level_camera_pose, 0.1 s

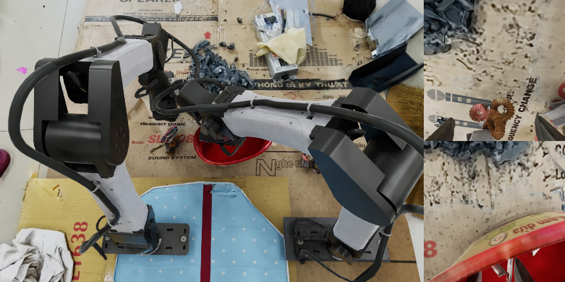R -5 668 269, 1 96 26, 99 3 -14, 28. L -148 672 358, 7 100 3, 17 2 -99, 74. Camera 716, -5 94 35, 100 5 0
R499667317501596526599503486028 L463668339507600503517502401074

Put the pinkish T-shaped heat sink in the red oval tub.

R502671315505597523599499485000 L463671339506600500517499401075
